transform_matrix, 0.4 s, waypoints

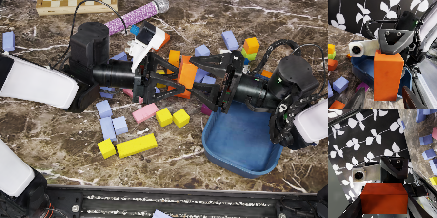R 238 -20 175, 27 96 4, -31 13 -94, 59. L 236 12 156, 0 -99 -12, -93 -5 35, 52. Camera -147 20 702, 50 3 -87, 5 -100 0
right matrix: 0.912 -0.312 0.267 0.238 -0.238 0.130 0.963 -0.020 -0.335 -0.941 0.044 0.175; gripper: 0.059
left matrix: 0.358 -0.934 0.003 0.236 -0.112 -0.046 -0.993 0.012 0.927 0.355 -0.121 0.156; gripper: 0.052

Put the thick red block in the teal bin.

right matrix: 0.900 -0.362 0.244 0.230 -0.229 0.085 0.970 -0.030 -0.372 -0.928 -0.007 0.164; gripper: 0.046
left matrix: 0.384 -0.923 -0.028 0.229 -0.141 -0.029 -0.990 0.028 0.912 0.384 -0.141 0.153
